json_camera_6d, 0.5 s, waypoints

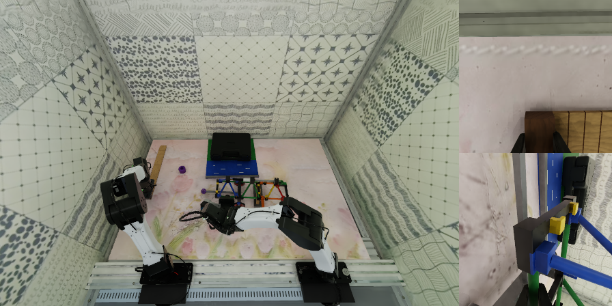R -9 212 864, 5 -34 94, 2 -94 -34, 8. L -428 221 940, -25 61 75, -1 -78 62, 23. Camera 877, -1 -64 -77
{"right": {"position": [-0.009, 0.212, 0.864], "rotation": [-0.999, -0.031, 0.037, 0.017, -0.941, -0.338], "gripper": 0.008}, "left": {"position": [-0.428, 0.221, 0.940], "rotation": [-0.967, -0.148, -0.207, -0.014, -0.781, 0.624], "gripper": 0.023}}

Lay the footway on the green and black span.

{"right": {"position": [-0.009, 0.212, 0.864], "rotation": [-0.999, -0.030, 0.039, 0.015, -0.941, -0.338], "gripper": 0.000}, "left": {"position": [-0.425, 0.189, 0.890], "rotation": [-0.969, -0.150, -0.198, -0.010, -0.773, 0.634], "gripper": 0.000}}
